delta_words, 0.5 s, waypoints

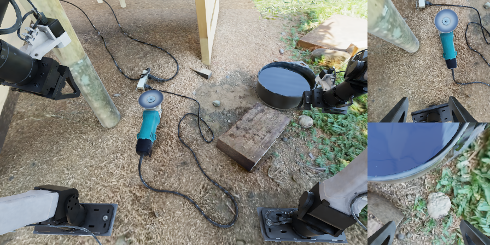R 475 502 446, 1 93 37, 99 5 -14, 87. L -273 265 300, 13 89 43, 96 0 -28, 56. Camera 600, -1 79 61, 100 2 0

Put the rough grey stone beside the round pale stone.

R right 14 down 22 near 32 tipaway 7 ccw 12 tipright 3 open 1 L right 0 open 1
